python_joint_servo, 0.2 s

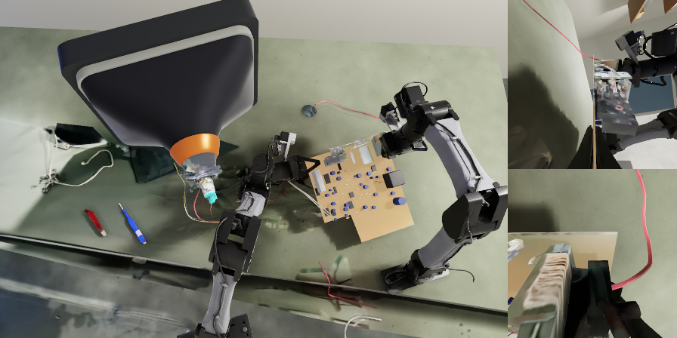R joints -5 103 95 -78 1 -6, 347 -341 159, 6 -1 -100, 2 -100 1, 52. L joints -33 135 80 54 59 -74, 384 -116 132, -5 -100 -3, -25 -2 97, 4. Camera 59 178 1156, 33 -10 -94, -29 -96 0
right.servo_j([-0.091, 1.802, 1.661, -1.357, 0.014, -0.113])
right.gripper.move(0.052)
left.servo_j([-0.581, 2.360, 1.398, 0.934, 1.032, -1.289])
left.gripper.move(0.004)

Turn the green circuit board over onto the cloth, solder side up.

right.servo_j([-0.093, 1.580, 1.541, -1.177, 0.036, -0.142])
right.gripper.move(0.011)
left.servo_j([-0.587, 2.287, 1.435, 0.904, 1.000, -1.079])
left.gripper.move(0.000)
